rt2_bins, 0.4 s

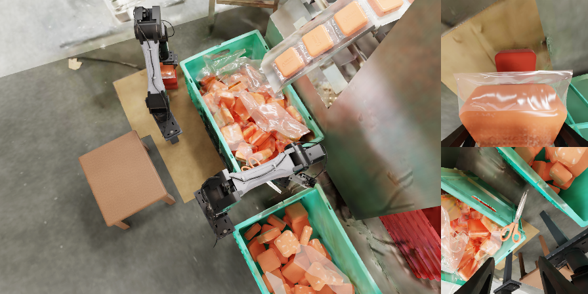R 263 -235 497, -3 7 -100, -81 -59 -2, 58. L 130 536 178, -8 -9 -99, 90 -43 -3, 88. Camera -36 -352 1662, 13 25 -96, 88 -48 0

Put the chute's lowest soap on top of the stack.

0 125 135 102 142 137 108 97 128 128 88 128 129 130 126
